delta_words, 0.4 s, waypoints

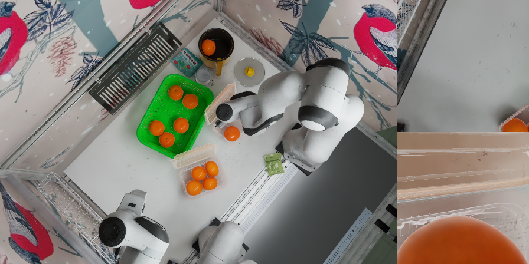R 188 1450 375, 28 93 25, 70 -38 61, 68. L -203 1071 -94, 0 100 1, 29 -1 96, 0. Camera 1523, 1 98 19, 100 -1 0

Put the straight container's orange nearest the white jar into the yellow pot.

R left 6 up 170 away 23 tipnear 6 ccw 9 tipleft 1 close 4 L right 0 tipaway 0
